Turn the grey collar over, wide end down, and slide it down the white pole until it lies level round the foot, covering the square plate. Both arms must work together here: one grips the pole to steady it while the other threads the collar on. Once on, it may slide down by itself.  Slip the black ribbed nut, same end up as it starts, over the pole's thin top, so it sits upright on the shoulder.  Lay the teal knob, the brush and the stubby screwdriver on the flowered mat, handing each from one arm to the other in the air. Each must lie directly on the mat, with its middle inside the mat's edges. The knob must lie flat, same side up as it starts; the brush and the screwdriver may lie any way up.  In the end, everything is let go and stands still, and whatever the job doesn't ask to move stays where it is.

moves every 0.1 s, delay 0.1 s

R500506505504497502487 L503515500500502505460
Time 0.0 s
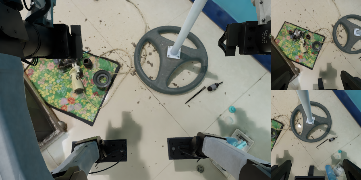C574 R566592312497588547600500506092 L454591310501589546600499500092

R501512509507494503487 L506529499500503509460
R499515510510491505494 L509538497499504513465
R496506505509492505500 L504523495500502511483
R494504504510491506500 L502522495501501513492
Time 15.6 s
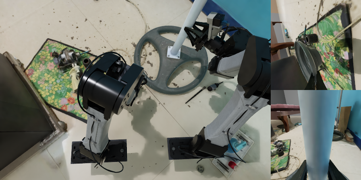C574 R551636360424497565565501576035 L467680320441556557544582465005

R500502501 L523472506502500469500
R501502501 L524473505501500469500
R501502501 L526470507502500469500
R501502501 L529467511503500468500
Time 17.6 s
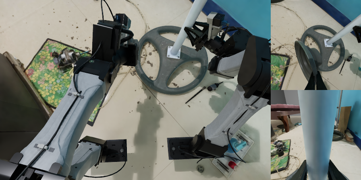C574 R551636360424497565565501576035 L498626329541568561591468474005

R501502501 L528448504502503468500
R500502500 L527448504502503468500
R501502500 L526448502501503469500
R501502500 L525449501500504469500
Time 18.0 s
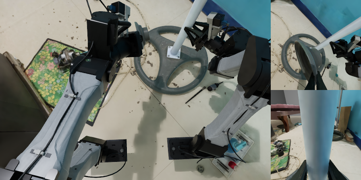C574 R551636360424497565565501576035 L505614332558551564578444474005

R501502500 L525448501501504469500
L525449500500504470500
L525452498499504470500
L525454497498504471500
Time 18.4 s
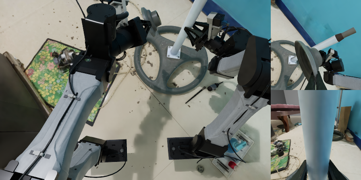C574 R551636360424497565565501576035 L511600335569529567559424473005

L526458496497505471500
L525463497496505472500
L525467499495505473500
L524474502493505474500
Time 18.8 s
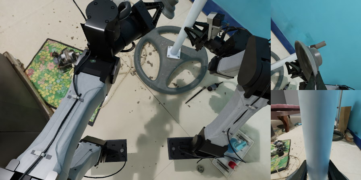C574 R551636360424497565565501576035 L517583335575502567533412467005

L523475504493504474500
L521472506493502474500
L520470507494501474500
L519466509496501473500
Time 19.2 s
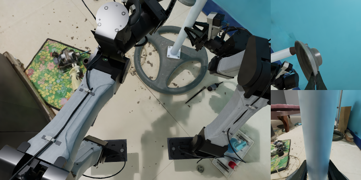C574 R551636360424497565565501576035 L525573335575483564506406468005

L519465512497500474500
L520469514496500476500
L522479519496500482500
L524487523498499486500
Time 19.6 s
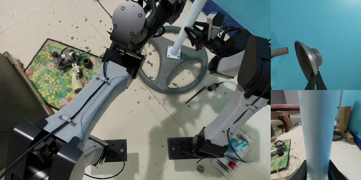C574 R551636360424497565565501576035 L531563338569465564481407469005

L526496527499499492500
L525503526499500496500
L522503522
L515499513
